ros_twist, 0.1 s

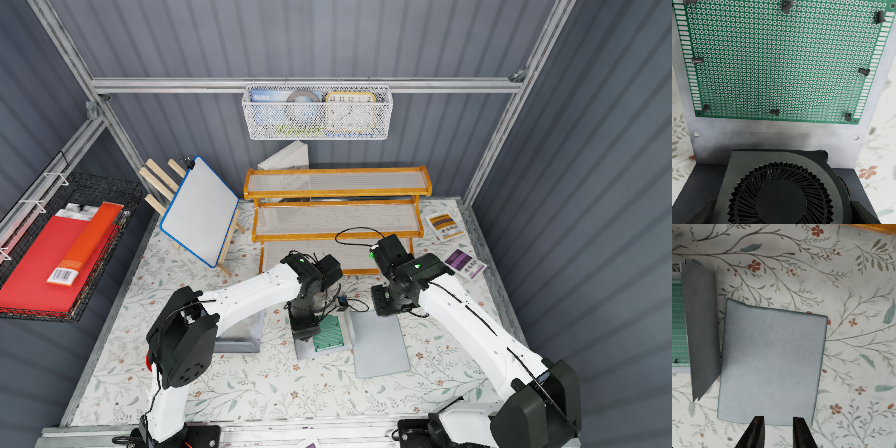R 255 -192 165, 24 4 -97, 20 -98 1, 17. L 250 22 68, -3 6 -100, -97 -23 2, 69. Camera -79 -46 880, 63 -3 -77, -3 -100 1

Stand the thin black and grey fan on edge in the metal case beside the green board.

right_twist: {linear: {x: 0.000, y: 0.000, z: 0.000}, angular: {x: 0.00, y: 0.00, z: 0.00}}
right_gripper: {position: 0.018}
left_twist: {linear: {x: -0.001, y: -0.005, z: 0.007}, angular: {x: 0.00, y: 0.00, z: 0.00}}
left_gripper: {position: 0.063}
